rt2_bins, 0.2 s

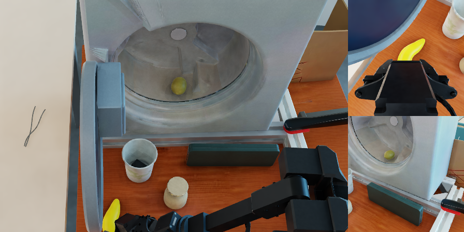R 94 260 66, 47 34 -82, 55 -83 -2, 44. Camera -207 247 842, 58 -10 -81, -6 -99 9

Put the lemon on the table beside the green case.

0 141 112 133 136 127 125 53
